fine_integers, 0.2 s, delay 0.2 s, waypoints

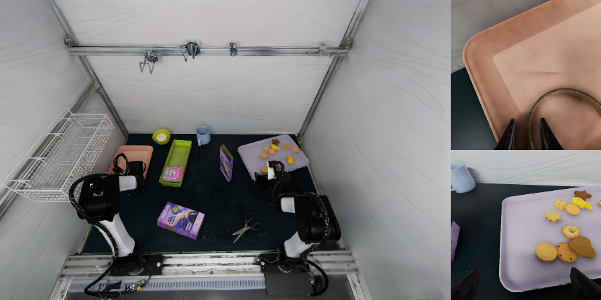R 396 -269 92, 88 21 -42, 20 -98 -7, 94. L 377 454 20, 34 61 -71, 86 -50 -2, 27. Camera -125 -41 927, 63 -2 -78, -2 -100 1
39631,-26904,9172,-25110,-1971,-15928,9360,37747,45414,2037,-22506,-12814,-9048,2675

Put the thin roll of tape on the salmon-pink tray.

39632,-26903,9176,-25109,-1971,-15930,9360,35673,41452,7037,-23427,-11769,-8731,3186
